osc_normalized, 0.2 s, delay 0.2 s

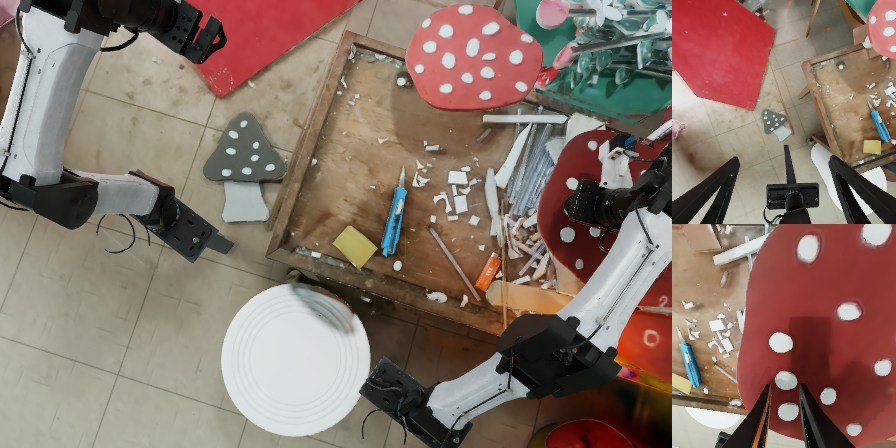R 449 -306 161, 12 16 -98, 36 -93 -10, 30. L 275 349 309, 44 -2 -90, -1 -100 2, 94. Camera 72 -66 1010, 12 9 -99, 60 -80 0

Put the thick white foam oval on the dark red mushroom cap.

[-0.139, 0.132, 0.028, -0.048, -0.006, -0.030, 0.37, 0.000, 0.000, 0.000, 0.000, 0.000, 0.000, -1.00]
